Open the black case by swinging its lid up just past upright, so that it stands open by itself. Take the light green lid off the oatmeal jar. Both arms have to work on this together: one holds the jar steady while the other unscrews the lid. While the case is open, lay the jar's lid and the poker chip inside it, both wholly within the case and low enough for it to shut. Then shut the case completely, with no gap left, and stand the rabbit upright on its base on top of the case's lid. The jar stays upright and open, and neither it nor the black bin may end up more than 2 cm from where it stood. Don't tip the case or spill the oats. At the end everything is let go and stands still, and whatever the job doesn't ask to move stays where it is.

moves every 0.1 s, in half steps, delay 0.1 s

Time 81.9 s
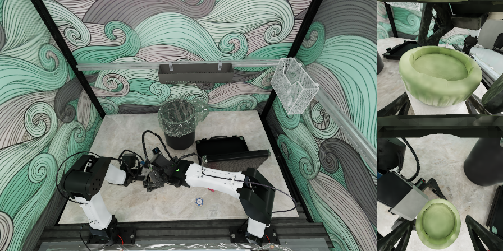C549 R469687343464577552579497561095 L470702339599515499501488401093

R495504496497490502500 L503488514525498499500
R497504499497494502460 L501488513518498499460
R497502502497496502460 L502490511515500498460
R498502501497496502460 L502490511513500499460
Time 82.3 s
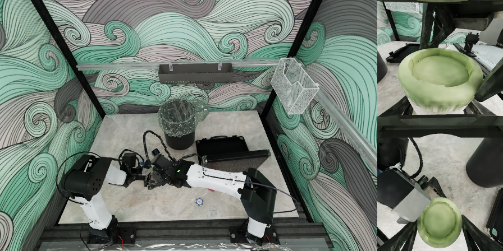C549 R468687342462577550577496564077 L470701340599515500501494400079

R496502500497496502460 L502490511513500499460
R496502500497496502460 L502490511512500500460
R496502500 L502490511512500500490
R496502500 L502490511512500500490
R496502500 L502490511512500500490
R497502499 L502490511512500500490
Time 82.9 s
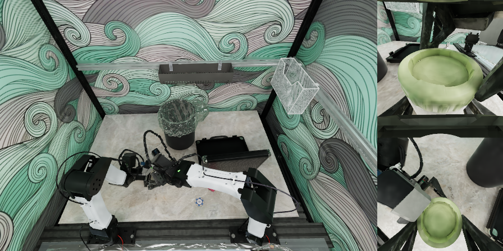C549 R468687342462577550577497564077 L470701340599515500501494400079

L501490509513500499490
R497502499 L501492509512500500490
R496502498 L500492507511500498490
R496502498 L500492507511500498490
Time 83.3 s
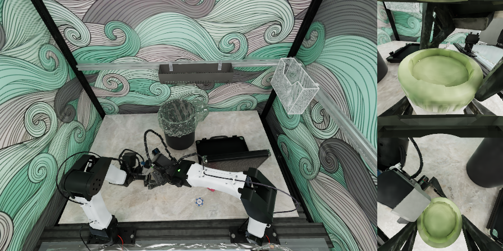C549 R468687343461577550577497564077 L470701340599515500501494400079

R496502498 L501492506511500498490
R496502498 L501492506511500498490
R496502498 L501492506511500498490
R496502498 L501492506511500498490
R496502498 L501492506511500498490
R496502498 L501492506511500498490
R496502498 L500492504511500498490
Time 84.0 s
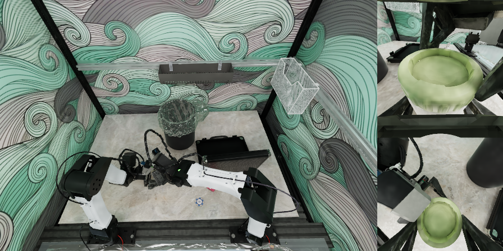C549 R468687343461577550577497564077 L470701341599515501502494400079

R497502495 L500492504511500498490
R497502495 L500492504511500498490
R497502495 L499492503511500498490
R498502497 L501492502511500498490
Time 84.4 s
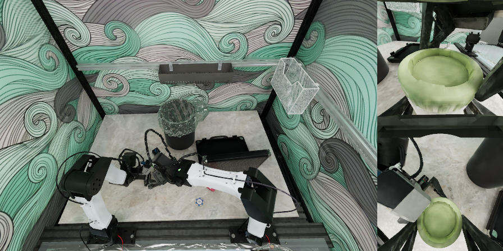C549 R468687343461577550576497564077 L470701341599515501502495400079

R498502497 L501492502511500498490
R498502497 L501492502511500498490
R497502495 L499492503511502498490
R498502497 L499492503511502498490
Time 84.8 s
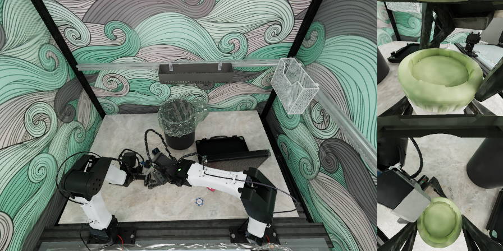C549 R468687343461577550576497565077 L470701341599515501502495400079

R498502497 L501492502511502498490
L501492502511502498490
R498502497498484501490 L499492503511502498490
R498502497498468501490 L501492502511502498490
R496502493498454501490 L501492502508502498490
R495500491497444499490 L501492502511502498490
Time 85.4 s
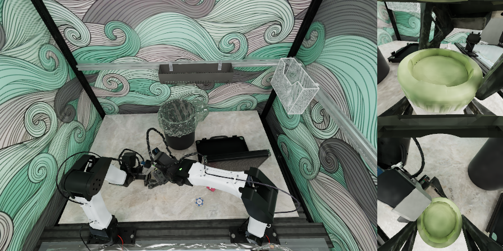C549 R468687344457577546571497571077 L470701341599516502503494400079

R493500488499440498490 L500492500510504497490
R494502485499436498490 L501492497510504497490
R495502482500436500490 L500492496510504497490
R494500481498434501490 L500492493510506497490
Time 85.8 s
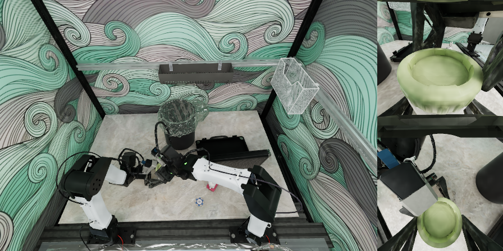C549 R468687344447578534551498586077 L470701342599516503504494400079

R494500478498434501490 L500492493510506497490
R494500478497434499490 L500492493510506497490
R493500479496434498490 L499492491509506495490
R493500479495436499490 L500492493507506496490
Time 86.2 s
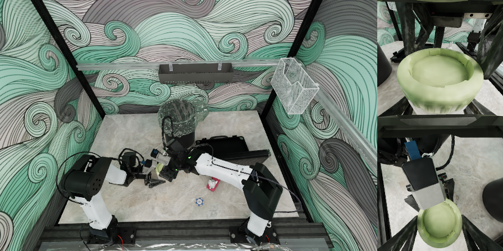C549 R468687344440577520529497596077 L470701342599516503504496400079

R493500479495436499490 L500492493507506496490
R494500478494436501490 L499492491507506496490
R494500478494436501490 L499492491507506496490
R496500477494438501490 L499492491505506497490
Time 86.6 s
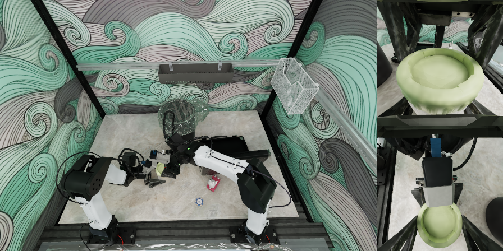C549 R468687343438578503501497600077 L470701342599516504504497400079

R496498477494438501490 L499492491505506497490
R498498476492438502490 L501492490504506495490
R498498476492438502490 L501494490504506495490
R499498475492440502490 L501494490504506495490
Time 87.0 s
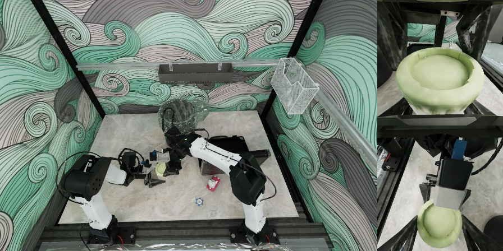C549 R467687343440579486473498596077 L470701343599516504504498400079

R499498475490456503490 L501494490502506496490
R499502478492472502490 L501494490502506496490
R501500481491484501490 L501494490502506496490
R500496484489492497490 L501494490
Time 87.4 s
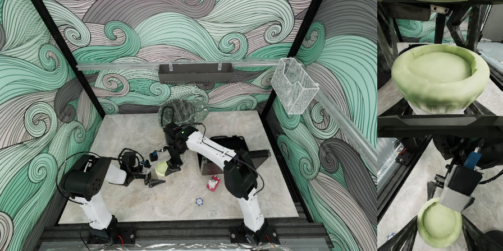C549 R467685342443578474455496589077 L470701343599516503503500400079

R502486487489496497490 L501494490
R505480488488498495490 L501494490496504498490
R505490488488498495490 L501494490496504498490
R500494488489498497490 L501494490495504496490
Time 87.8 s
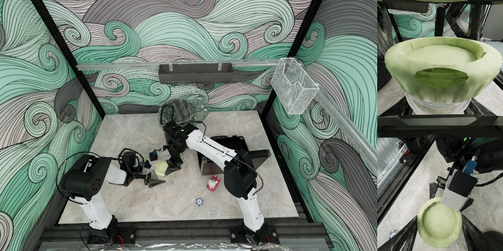C549 R468682342444578472453497588077 L470701342599516503503501400079

R498498489492498498490 L501494490495504496490
R498498492493498500490 L501494490495504496490
R498498492493500500490 L501494490495504496490
R498500492492500498490 L501496490495504496490
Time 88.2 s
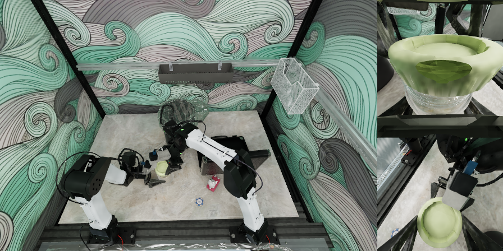C549 R468682341444578472452498588077 L470701343599516503503502400079

R498500492490500499490 L501496490495504496490
R498500492490500499490 L501494490495504496490
R498500492493500500490 L501496490494504497490
R495500491493500500490 L501496490494504497490
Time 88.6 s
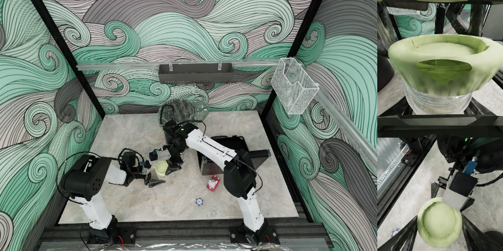C549 R468682341444578472452498588077 L470701343599516503503502400079

R498500492490500499490 L501496490494504497490
R498500492490500499490 L501496490494504497490
R497500495493500500490 L501496490494504497490
R496500493493500500490 L501496490494504497490
R496500493493500500490 L501496490494504497490
R496500493491500501490 L501496490494504497490
R496500493491500501490 L501496490494504497490
R496500493493500500490 L501496490494504497490
R495500491493500500490 L500496493
R496500493490500499490 L500496493
R498500492490500499490 L500494493
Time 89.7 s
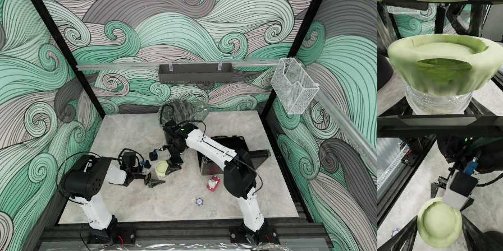C549 R468682341444578472452498588077 L470701342599516503503500400079

R496500493493500500490 L501494495
R496500493493500500490 L501494495
R496500493493500500490 L501494495
R497500495493500500490 L501494495
R515494503493500500490 L501494495499502498518
